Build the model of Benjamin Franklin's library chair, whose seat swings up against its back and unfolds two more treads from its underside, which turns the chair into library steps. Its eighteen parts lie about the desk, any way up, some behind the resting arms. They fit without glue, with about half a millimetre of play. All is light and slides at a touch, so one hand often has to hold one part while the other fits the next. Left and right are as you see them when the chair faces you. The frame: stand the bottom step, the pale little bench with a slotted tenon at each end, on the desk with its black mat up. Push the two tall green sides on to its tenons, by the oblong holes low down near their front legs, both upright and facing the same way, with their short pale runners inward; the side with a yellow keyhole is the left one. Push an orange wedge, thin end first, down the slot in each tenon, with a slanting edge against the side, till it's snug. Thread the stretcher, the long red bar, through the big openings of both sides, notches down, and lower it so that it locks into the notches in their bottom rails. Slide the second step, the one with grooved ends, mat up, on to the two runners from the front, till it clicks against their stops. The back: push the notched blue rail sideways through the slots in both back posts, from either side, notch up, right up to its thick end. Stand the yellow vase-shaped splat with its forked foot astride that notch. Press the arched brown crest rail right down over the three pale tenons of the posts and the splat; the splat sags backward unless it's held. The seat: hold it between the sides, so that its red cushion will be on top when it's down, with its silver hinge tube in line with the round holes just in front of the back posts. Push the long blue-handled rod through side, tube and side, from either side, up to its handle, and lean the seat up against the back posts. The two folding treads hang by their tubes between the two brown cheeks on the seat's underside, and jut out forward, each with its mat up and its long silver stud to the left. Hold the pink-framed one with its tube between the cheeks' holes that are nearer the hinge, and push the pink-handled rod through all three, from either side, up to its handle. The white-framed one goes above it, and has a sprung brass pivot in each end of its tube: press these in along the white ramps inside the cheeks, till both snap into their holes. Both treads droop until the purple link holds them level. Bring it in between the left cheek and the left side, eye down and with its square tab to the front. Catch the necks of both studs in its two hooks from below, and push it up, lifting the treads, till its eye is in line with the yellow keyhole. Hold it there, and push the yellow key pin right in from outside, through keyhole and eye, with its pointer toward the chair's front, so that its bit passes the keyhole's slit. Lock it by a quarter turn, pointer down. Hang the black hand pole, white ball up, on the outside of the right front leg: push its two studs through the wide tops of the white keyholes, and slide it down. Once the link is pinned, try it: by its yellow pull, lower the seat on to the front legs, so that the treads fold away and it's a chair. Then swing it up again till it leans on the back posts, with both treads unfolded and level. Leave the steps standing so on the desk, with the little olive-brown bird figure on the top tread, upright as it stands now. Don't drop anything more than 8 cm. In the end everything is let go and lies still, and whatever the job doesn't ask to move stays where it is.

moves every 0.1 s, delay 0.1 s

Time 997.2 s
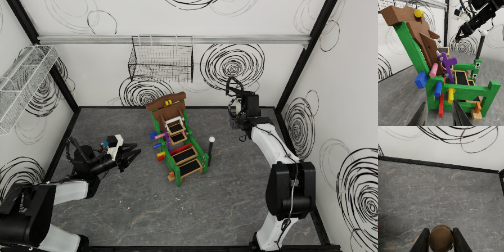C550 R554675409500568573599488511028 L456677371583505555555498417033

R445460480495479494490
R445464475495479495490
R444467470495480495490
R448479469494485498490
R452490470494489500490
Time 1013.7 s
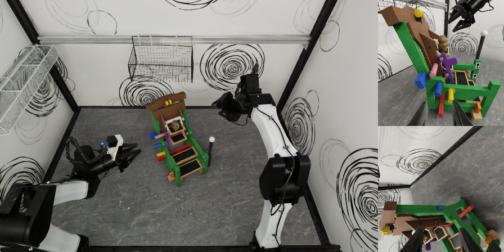C550 R531660407447568551566570475044 L456677371583505555555498417033

R501510506
R501504505
R501498503
R500496501
R500496502
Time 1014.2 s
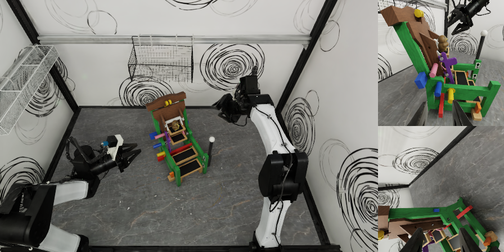C550 R531664409447569549566570473044 L456677371583505555555498417033

R500496502
R500496501
R500497501
R500497501
R500497501
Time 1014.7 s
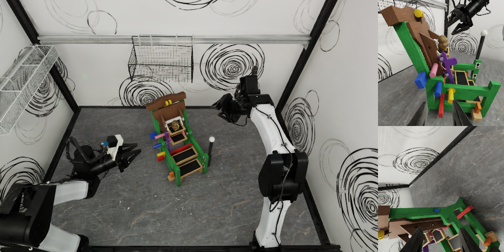C550 R531663409446569549566570473044 L456677371583505555555498417033

R500497501
R500497501
R501497501
R501497501
R501497501
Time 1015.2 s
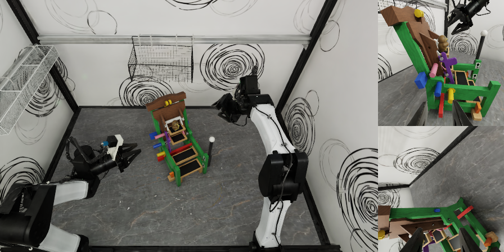C550 R531663409446568549566571474044 L456677371583505555555498417033

R500497501
R500497501
R500497501
